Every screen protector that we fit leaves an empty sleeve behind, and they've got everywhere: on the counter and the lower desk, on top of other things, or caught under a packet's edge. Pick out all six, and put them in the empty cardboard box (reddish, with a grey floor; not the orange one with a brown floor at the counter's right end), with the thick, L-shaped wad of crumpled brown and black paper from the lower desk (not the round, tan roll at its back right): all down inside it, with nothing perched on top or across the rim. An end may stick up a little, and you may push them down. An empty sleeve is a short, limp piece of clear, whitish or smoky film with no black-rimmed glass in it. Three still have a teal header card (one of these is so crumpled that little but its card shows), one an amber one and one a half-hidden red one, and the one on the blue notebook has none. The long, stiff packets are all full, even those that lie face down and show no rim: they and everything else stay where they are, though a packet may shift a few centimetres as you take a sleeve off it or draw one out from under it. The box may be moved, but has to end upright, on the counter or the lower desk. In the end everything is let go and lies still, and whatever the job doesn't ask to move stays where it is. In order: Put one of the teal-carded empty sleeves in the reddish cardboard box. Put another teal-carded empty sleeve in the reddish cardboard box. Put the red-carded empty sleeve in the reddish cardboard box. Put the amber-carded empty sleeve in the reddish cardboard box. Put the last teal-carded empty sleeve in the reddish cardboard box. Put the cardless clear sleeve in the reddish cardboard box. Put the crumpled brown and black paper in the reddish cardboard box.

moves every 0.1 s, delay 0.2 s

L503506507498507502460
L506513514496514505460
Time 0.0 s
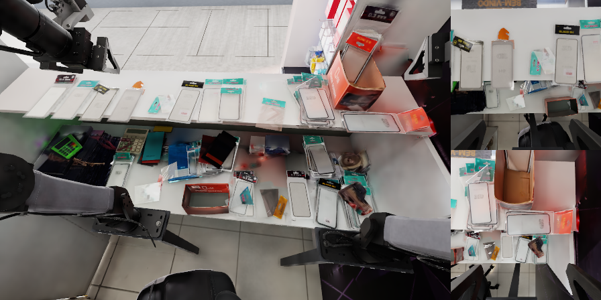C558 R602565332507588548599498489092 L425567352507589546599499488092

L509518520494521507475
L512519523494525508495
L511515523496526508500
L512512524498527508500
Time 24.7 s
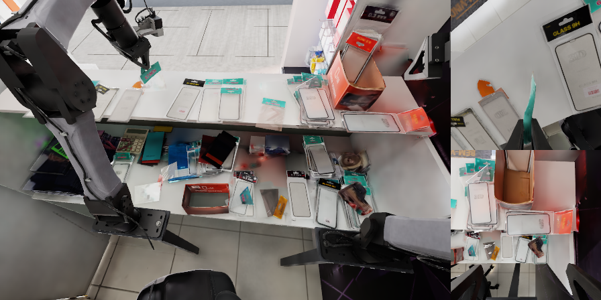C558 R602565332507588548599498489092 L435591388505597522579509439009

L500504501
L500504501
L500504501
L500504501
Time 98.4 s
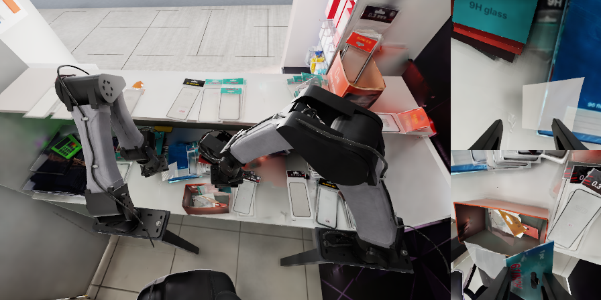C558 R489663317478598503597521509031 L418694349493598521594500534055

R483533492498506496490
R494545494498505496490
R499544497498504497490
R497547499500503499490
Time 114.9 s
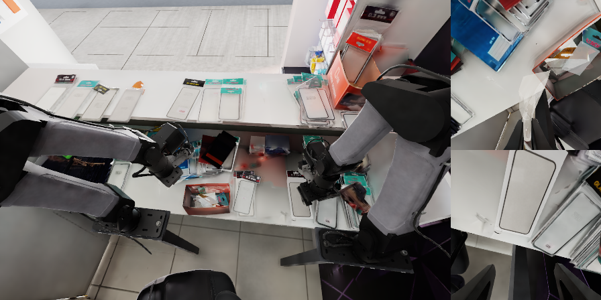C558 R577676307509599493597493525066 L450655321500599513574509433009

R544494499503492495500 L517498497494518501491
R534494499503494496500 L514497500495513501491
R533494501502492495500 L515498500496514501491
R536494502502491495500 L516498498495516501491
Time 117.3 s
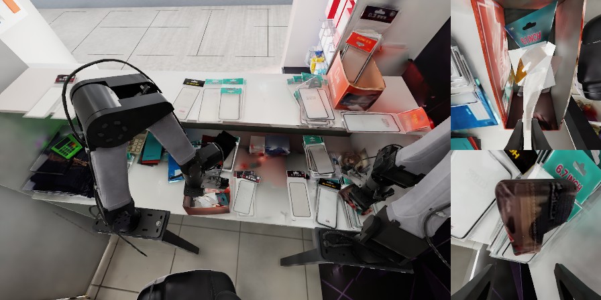C558 R620678306525597495588479542066 L469677316496600500497500400009

L504541484
L505528490499498497491
L507516495500498496491
R501499502 L507507498500497496515
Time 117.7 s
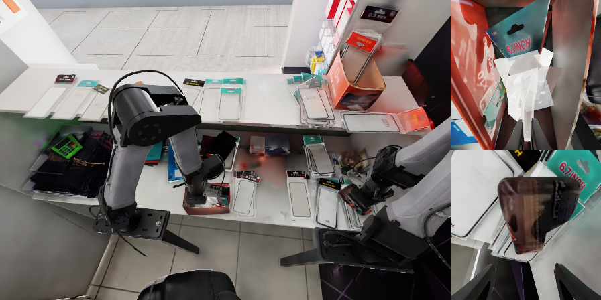C558 R619678305525597494588480542066 L469687312495600499495499400009

R501499502 L503506496499498498515
R501499502 L500506494498498499513
R501499502 L499506493497498500500
R501499502 L498506493497499500500
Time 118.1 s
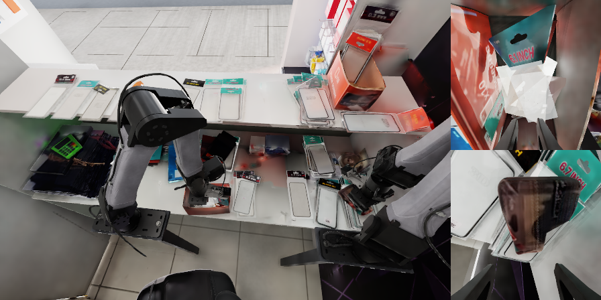C558 R619678305525597494588480542066 L471688313499600502496502400023

R501499502 L497505495
L499491497
L500479499
L501469500
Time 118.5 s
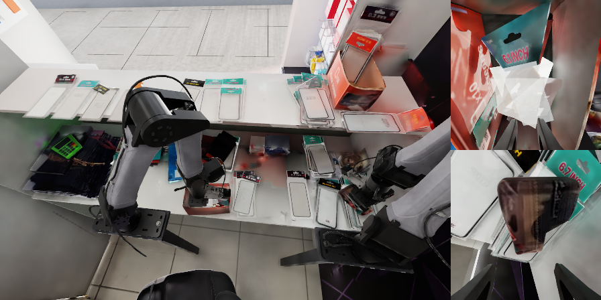C558 R619678305525597495588479542066 L470689311498600499497499400023

L501465501
L498470499
L493476496498500504500
L491480495498500505500
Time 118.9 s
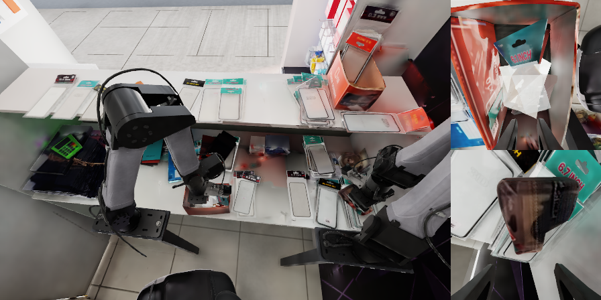C558 R619678305525597495588479542066 L473681313502600501497502400023

L492481495498500504500
L493482497499500503500
L494483498
L494485498
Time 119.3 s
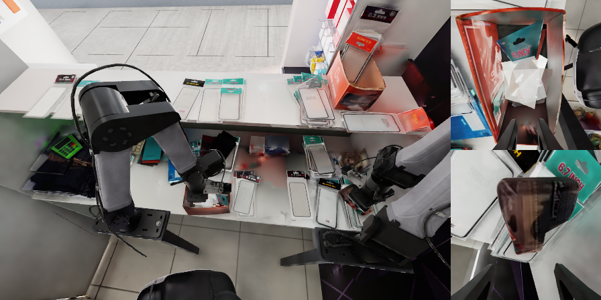C558 R619678305525597495588479542066 L472676312500600500497500400023

L494485498
L495486498
L495488498
L496491499
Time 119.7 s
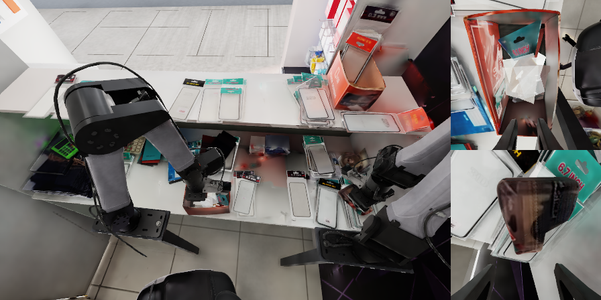C558 R619678305525597495588479542066 L472674312500600500497500400023

L496493499
L497493499
L497493500
L497493500
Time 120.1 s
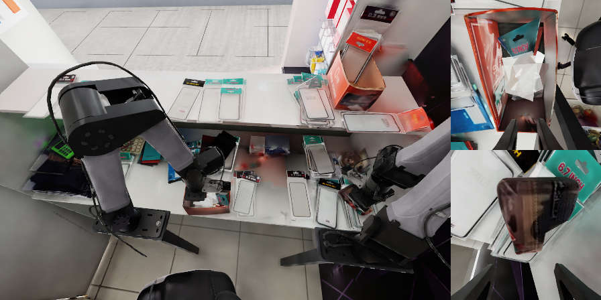C558 R619678305525597495588479542066 L471673311499600500497500400023

L498494500
L498497500
L498499500
hold
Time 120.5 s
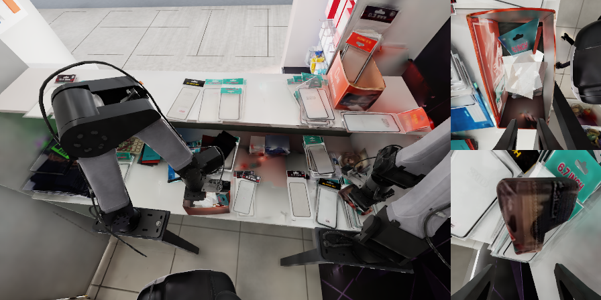C558 R619678306525597495588479542066 L471672311499600499497499400023

hold
L501499502
L501499502
L501499502
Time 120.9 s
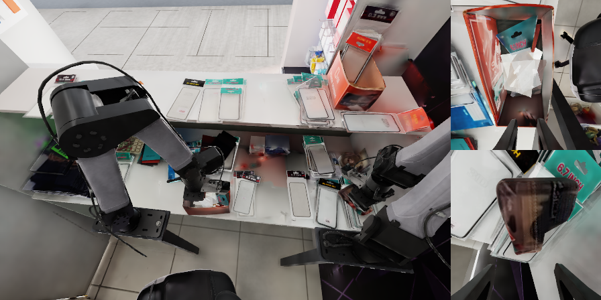C558 R619678306525597495588479542066 L470671311498600499497499400023

L501500502
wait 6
R506505501501500503500
R512509501501500506500
R512516501501500507500
R504524497499499508500
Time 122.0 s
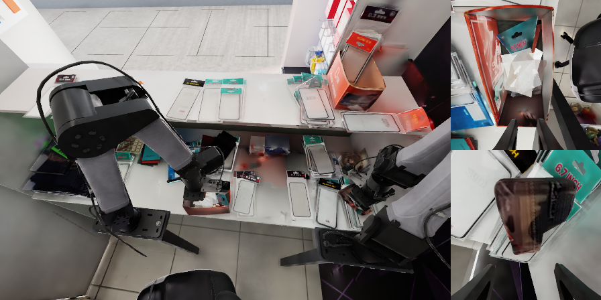C558 R623677307526596496589478541066 L470671311498600499497499400023

R492530493497497508500
R489531493498497507500
R491528495499498505500
R494525498500499504500
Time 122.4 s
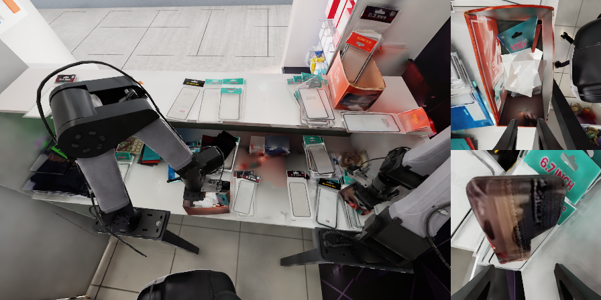C558 R625683307522597495589482541066 L470671311498600499497499400023

R494523498501500504500
R494522497501500504500
R492517495500500504500
R492513495499500504500
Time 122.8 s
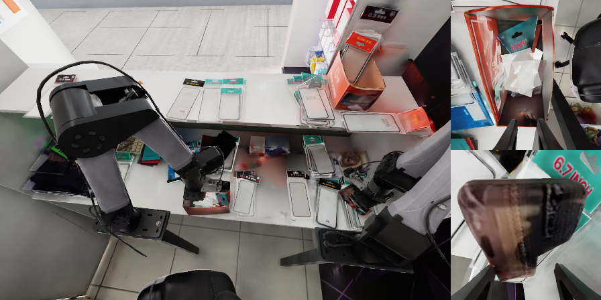C558 R626689308523597496589481541066 L470671311498600499497499400023

R491510495499500504460
R491509494499500504460
R489510492498500505460
R489510491498500505473
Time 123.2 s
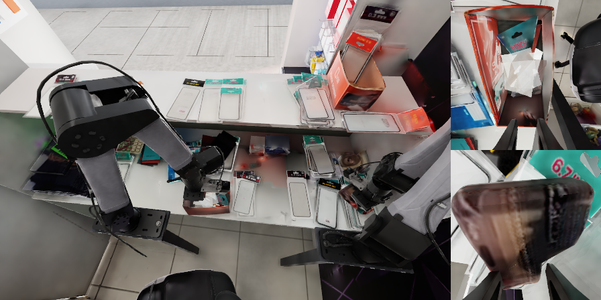C558 R626689308523597497589480541027 L470671311498600499497499400023

R489509492498500505483
R491507493499500504500
R491506494499500504500
R491506493499500504500
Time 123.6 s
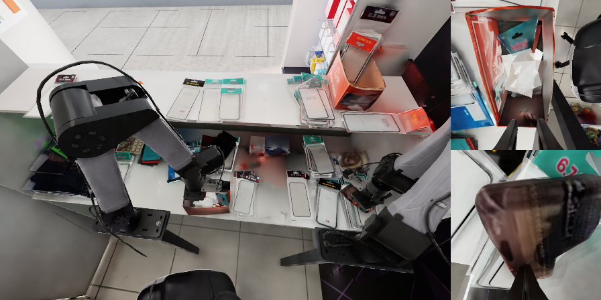C558 R626690308522597496589481541000 L471671311498600499497499400023

R489491495499499504500
R486475497499498504500
R472466498499494504500
R459461499499490504500
R452476494497489506500
R455490487495492507500
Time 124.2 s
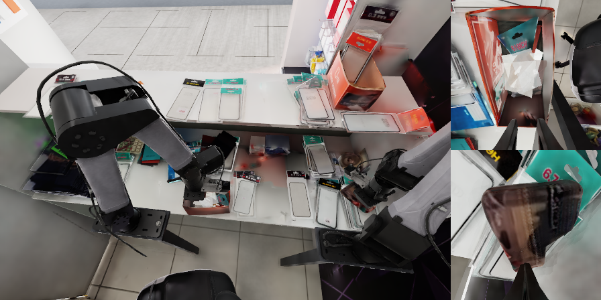C558 R623681311524597502586478546000 L471671311498600499497499400023

R466498485494496506500
R474498488496497504500
R478497491497497504500
R481496492498498503500
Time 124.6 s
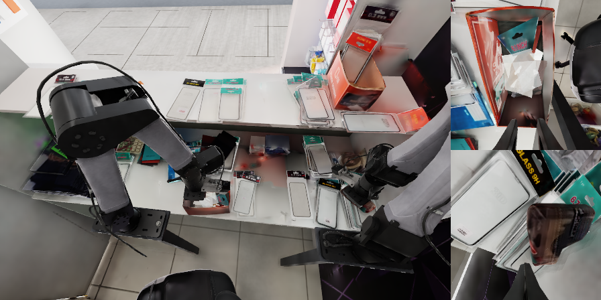C558 R612679309520598500582483555000 L471671311499600499497499400023

R483496493498499503500
R483496493498499503500
R484496493498499503500
R485496491498499503500
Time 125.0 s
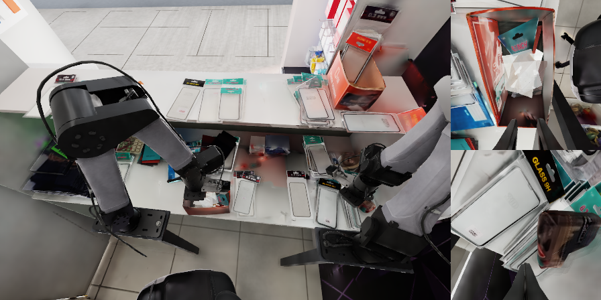C558 R608679309519598501580484558000 L471671311499600499497499400023

R487496491498499502500
R490497491498500502500
R493497492
R494497493
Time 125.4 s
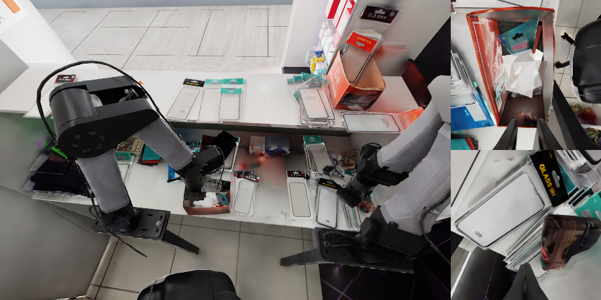C558 R606679309519598501579484559000 L471671311499600499497499400023

R494497493
R494497493
R495497494
R496499495
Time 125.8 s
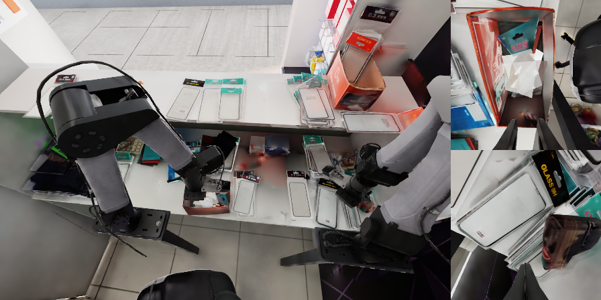C558 R605679309519598501579484559000 L471671311499600499497499400023

R497500495
R498500497
R499500498
hold
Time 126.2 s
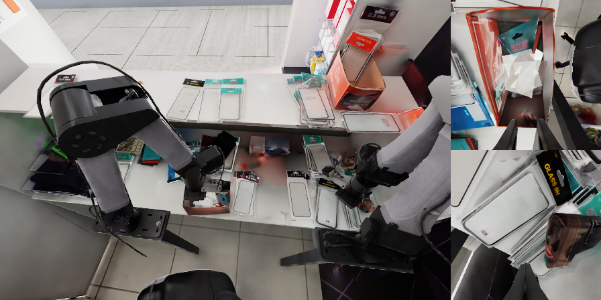C558 R604678307517598500580486559000 L471671311499600499497499400023

hold
hold
R515502502499503501540
R529504503498507501540
R531504505498507501540
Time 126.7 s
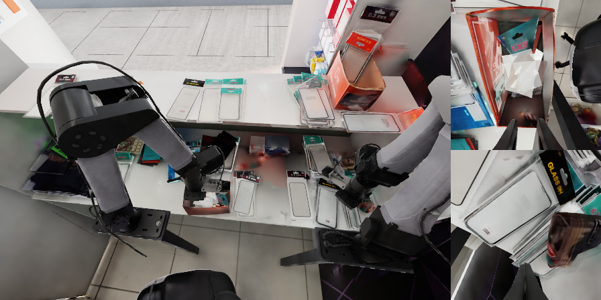C558 R604678307517599499580487559015 L471671311499600499497499400023

R532506504497505501523
R524509497494503503515
R521511493493502504500
R520510493494503504500
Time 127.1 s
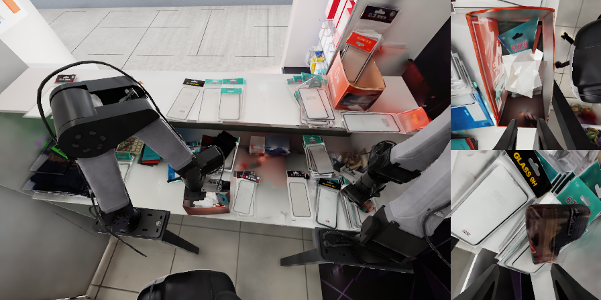C558 R615678311517599499585486550062 L471671311499600499497499400023

R514509494495501503500
R510509494496500503500
R508509493496499503500
R508510493496499503500
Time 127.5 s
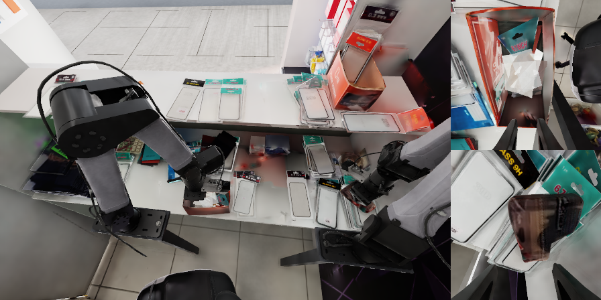C558 R621679311516599496587488547062 L471671311499600499497499400023

R510509494497499502500
R510509495497499502500
R510509495498499502500
R507509495498499502500
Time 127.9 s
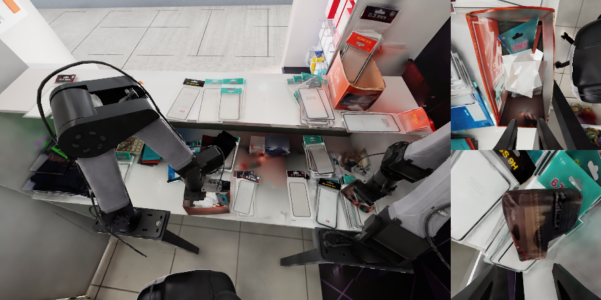C558 R623679310515599495588489547062 L471671311499600499497499400023

R504508495498499502500
R502508496498499502500
R502508497
R502508497
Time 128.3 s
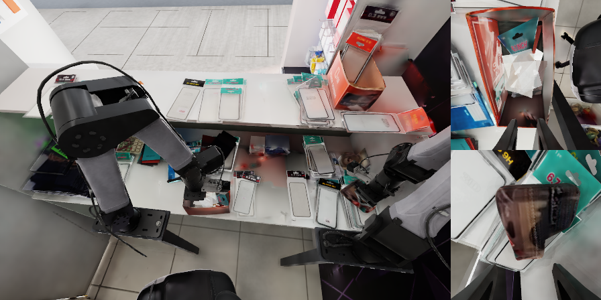C558 R624680310514599495588490547062 L471671311499600499497499400023

R502508496
R501506497
R500503498
hold
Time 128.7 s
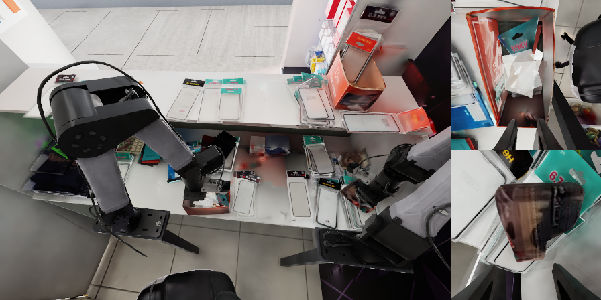C558 R625682309513599493588492547062 L471671311499600499497499400023

hold
hold
R502503499498500498500
R504505498496499496500
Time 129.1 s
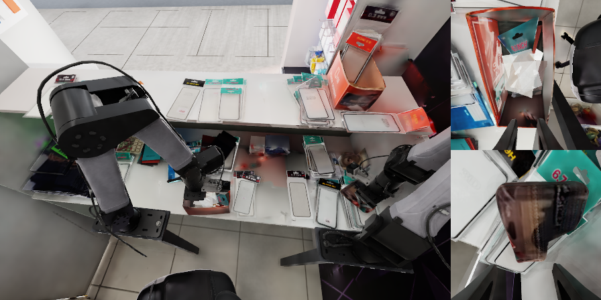C558 R625682309513599493588492548062 L471671311499600499497499400023

R505505498496499495500
R507504498496499494500
R509504498495499492500
R510503500496499492500
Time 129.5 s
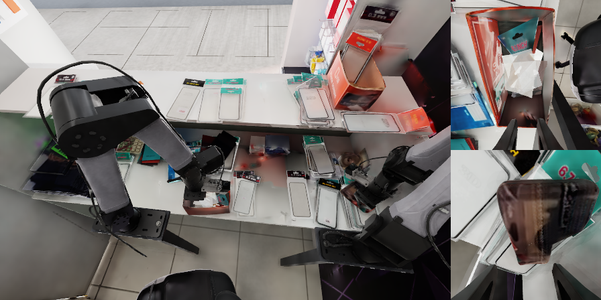C558 R625684307512599490588494548062 L471671311499600499497499400023

R510503500496499491500
R511503501496499490500
R511503502496499490500
R510504503498500491500
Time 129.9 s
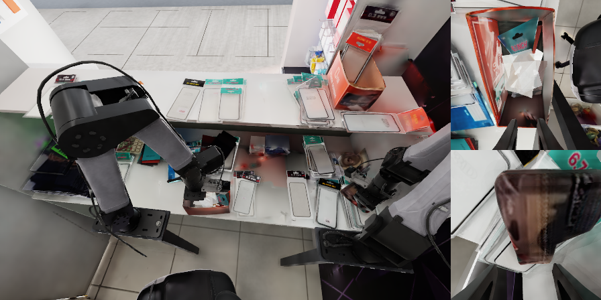C558 R625685306515598485587494549062 L471671311499600499497499400023

R510503504500501492500
R509504504501501493500
R508504505501501493500
R508505506501501494500
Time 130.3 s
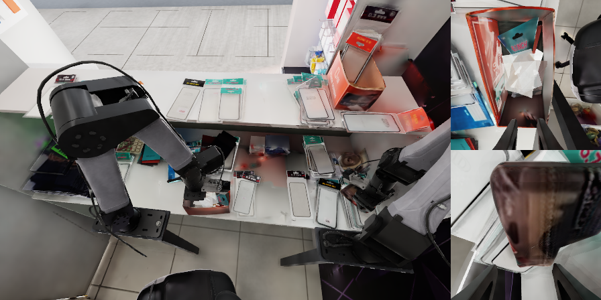C558 R626687305518597483586493550062 L471671311499600499497499400023

R508505506501501494500
R508505506502501494500
R507505506502501494500
R507505505502501494500
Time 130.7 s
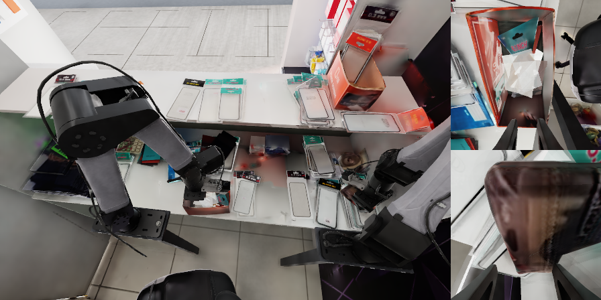C558 R626690305518597482586493550062 L471671311499600499497499400023

R507505505501501494500
R507505506501501494500
R506505505501501494500
R506505505501501494500
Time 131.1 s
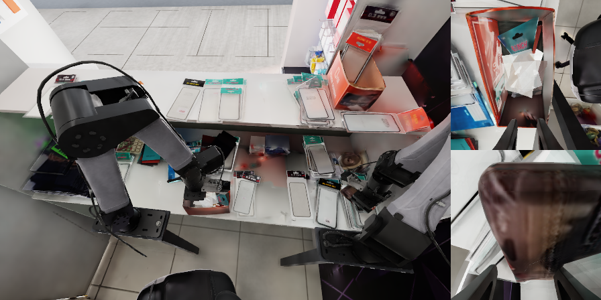C558 R627692305518597483586493550062 L471671311499600499497499400023

R506505505501501494500
R507505505502501494500
R507505505502500494500
R506505505502500495500
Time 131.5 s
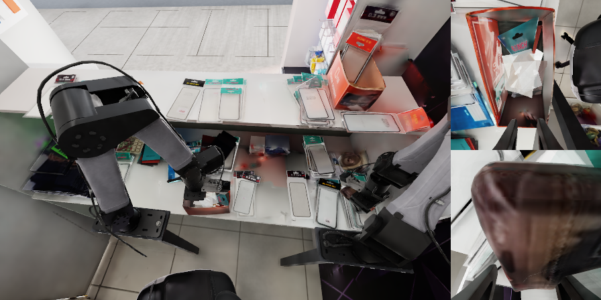C558 R626694305519597482586493550062 L471671311499600499497499400023

R500500500500500500500
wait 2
R500498501
R500498501
R500498501
R500497501
R500497501500500499495
R500497500500500499495
R501497501500500499490
